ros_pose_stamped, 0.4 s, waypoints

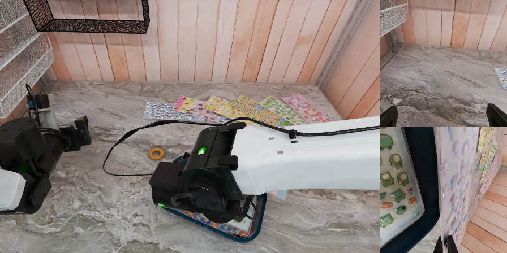R 199 -110 133, 58 -44 -69, 58 -36 73, 4. L 384 320 126, 98 8 -19, 9 -99 6, 91. Camera -48 25 534, 71 -5 -70, -3 -100 4
right_pose: {position: {x: 0.1986, y: -0.1100, z: 0.1329}, orientation: {x: 0.810, y: 0.433, z: 0.164, w: 0.361}}
right_gripper: {position: 0.0042}
left_pose: {position: {x: 0.3843, y: 0.3196, z: 0.1257}, orientation: {x: -0.770, y: -0.053, z: -0.636, w: 0.006}}
left_gripper: {position: 0.0912}

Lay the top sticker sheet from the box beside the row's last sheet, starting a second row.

right_pose: {position: {x: 0.2581, y: -0.2625, z: 0.1145}, orientation: {x: 0.876, y: 0.255, z: 0.103, w: 0.396}}
right_gripper: {position: 0.0000}
left_pose: {position: {x: 0.3844, y: 0.3195, z: 0.1257}, orientation: {x: -0.769, y: -0.052, z: -0.636, w: 0.006}}
